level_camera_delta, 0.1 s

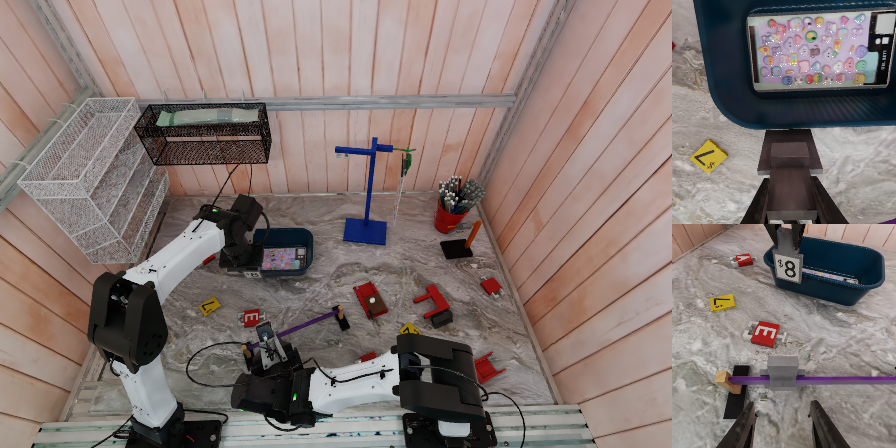R -151 782 276, -34 52 79, 92 -1 40, 38. L -234 763 481, -2 98 20, 100 1 2, 28. Camera 893, 0 77 64, 100 0 0

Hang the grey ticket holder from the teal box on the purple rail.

R500500500500500500501 L502482500504500498495
